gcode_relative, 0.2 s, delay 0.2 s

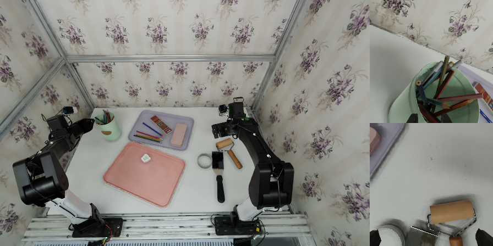R 404 -267 186, 55 14 -82, 25 -97 1, 84. L 467 425 189, 90 -18 -40, 3 -89 46, 18. Camera -138 -63 878, 65 -2 -76, -2 -100 1

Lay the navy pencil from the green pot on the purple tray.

T1 G91 G1 X0.0 Y0.0 Z0.0 A0.0 B0.0 C0.0 S84.6
T2 G91 G1 X1.4 Y3.0 Z-4.6 A-1.4 B0.1 C1.0 S16.6
